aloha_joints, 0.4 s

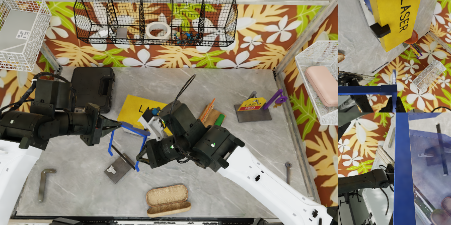R joints 47 94 92 -49 -37 35, 204 71 284, -11 78 -61, 40 -53 -75, 6. L joints -9 82 86 -64 40 -82, 300 144 296, 28 -71 -65, 78 -23 58, 4. Camera 66 -2 834, 46 -1 -89, 1 -100 1
[-0.164, 1.423, 1.509, -1.122, 0.706, -1.436, 0.05, 0.825, 1.633, 1.609, -0.858, -0.649, 0.611, 0.06]

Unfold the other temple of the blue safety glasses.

[-0.164, 1.423, 1.508, -1.119, 0.700, -1.433, 0.00, 0.799, 1.628, 1.657, -1.002, -0.694, 0.544, 0.00]
